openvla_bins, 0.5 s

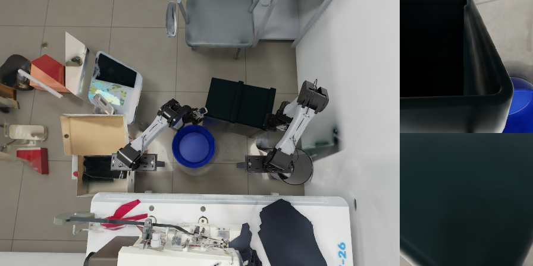R 24 -118 1376, 78 -22 59, 37 91 -16, 47. L 404 -49 1295, -18 14 97, -22 96 -18, 0. Camera 1705, 0 -16 -99

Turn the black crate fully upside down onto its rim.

129 129 130 127 130 129 127 129 129 130 123 148 126 0
